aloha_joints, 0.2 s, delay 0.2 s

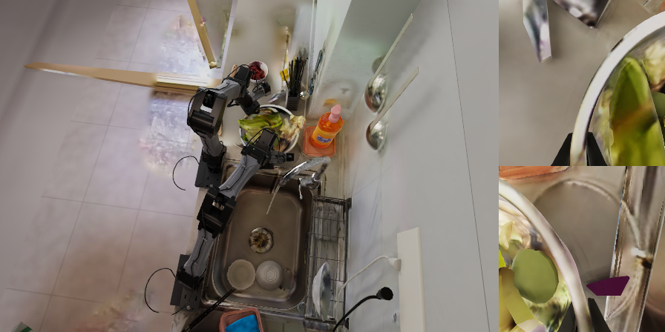R joints 68 136 115 -42 6 64, 224 292 266, 26 37 -89, 10 -93 -36, 11. L joints 75 88 48 -34 26 33, 141 503 266, 47 13 -87, 58 -79 19, 13. Camera 203 -189 1428, -5 35 -94, 99 14 0
[1.311, 1.537, 0.843, -0.589, 0.451, 0.575, 0.14, 1.195, 2.375, 2.007, -0.732, 0.112, 1.110, 0.12]

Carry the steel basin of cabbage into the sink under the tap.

[1.310, 1.495, 0.919, -0.681, 0.426, 0.590, 0.00, 1.199, 2.380, 2.101, -0.804, 0.119, 1.054, 0.00]
